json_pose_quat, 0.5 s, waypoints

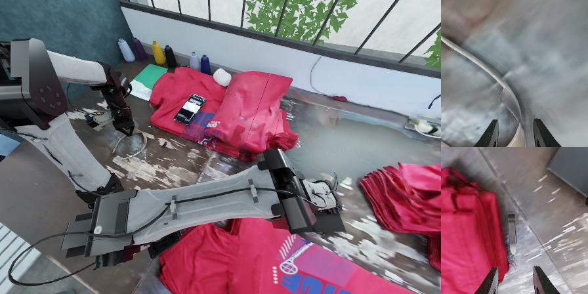R -78 135 87, -3 -2 -100, 85 53 -3, 35. L 299 383 21, -17 15 -97, 91 41 -10, 36. Camera -85 0 563, 49 -2 -87, -2 -100 1
{"right": {"position": [-0.078, 0.135, 0.087], "rotation": [0.008, -0.487, -0.873, 0.014], "gripper": 0.035}, "left": {"position": [0.299, 0.383, 0.021], "rotation": [0.114, -0.543, -0.832, -0.014], "gripper": 0.036}}

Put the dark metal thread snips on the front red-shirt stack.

{"right": {"position": [-0.074, 0.141, 0.067], "rotation": [0.003, -0.508, -0.861, 0.028], "gripper": 0.036}, "left": {"gripper": 0.035}}
